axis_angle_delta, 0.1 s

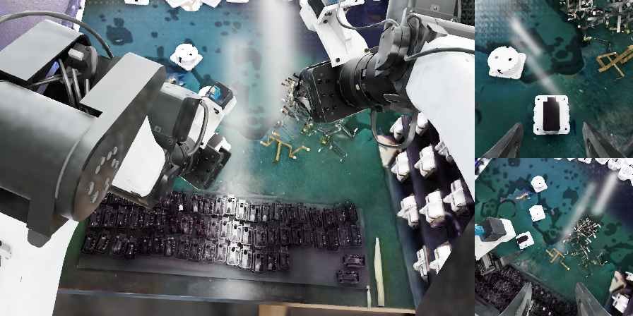R 367 -190 218, 51 22 -83, 39 -92 -1, 47. L 387 -64 36, 54 -48 -69, -66 -75 1, 63. Camera -1 8 699, 48 -16 -86, -8 -99 13

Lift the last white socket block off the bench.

right position: 0.0 0.0 0.0; gripper: 4.6
left position: 0.7 -0.4 -0.6; rotation: -0.01 -0.68 0.73 0.7; gripper: 6.4
